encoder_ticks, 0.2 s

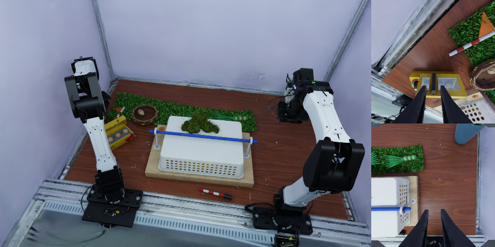R joints 2 74 76 -66 0 2, 292 -294 225, 43 0 -90, 0 -100 0, 26. L joints 27 112 96 -78 0 -24, 315 462 119, -4 -4 -100, 77 -64 0, 28. Camera -440 -13 882, 70 9 -71, 15 -99 1
2071,2892,2913,1296,2049,2071,26,2351,3319,3141,1162,2052,1776,28

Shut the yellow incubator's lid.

2071,2892,2913,1296,2049,2071,26,2345,3301,3093,1195,2051,1766,28
